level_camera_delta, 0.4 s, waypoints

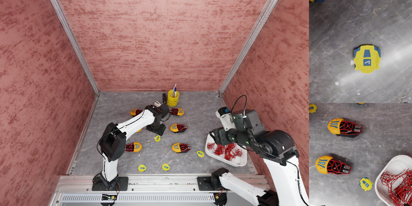R 303 555 279, -16 81 56, 96 0 28, 66. L 19 783 392, 7 100 6, 90 -3 -44, 66. Camera 888, 1 77 63, 100 -1 0

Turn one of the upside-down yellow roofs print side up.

R500500500500500500499 L508517499493498506499
